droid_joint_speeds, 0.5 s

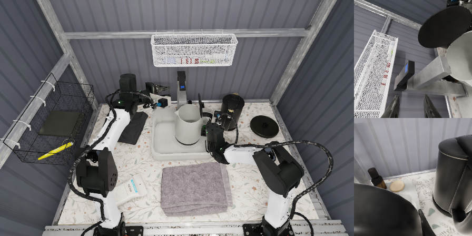R joints 33 110 57 36 37 17, 478 -116 141, 97 -9 -24, -12 -99 -11, 15. L joints -9 107 97 -8 52 83, 490 96 336, 46 -87 -18, -39 -1 -92, 34. Camera -124 64 888, 64 -1 -77, -2 -100 -1

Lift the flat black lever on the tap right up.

[0.03, 0.12, 0.12, -0.05, 0.03, -0.02, 1.00, 0.00, 0.11, 0.12, 0.01, 0.03, 0.05, 0.63]
